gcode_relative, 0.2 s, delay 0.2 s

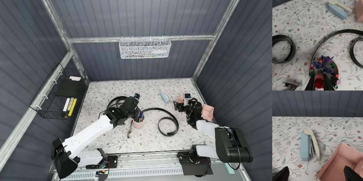R 372 -286 127, 92 17 -35, 15 -99 -7, 87. L 260 67 228, 61 -35 -71, -51 -86 0, 14. Camera -121 69 871, 64 -1 -76, -4 -100 -2

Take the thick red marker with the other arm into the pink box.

T1 G91 G1 X-10.4 Y17.5 Z17.4 A0.2 B-3.4 C7.9 S69.3
T2 G91 G1 X1.0 Y0.0 Z33.7 A0.1 B-0.1 C-8.3 S7.5
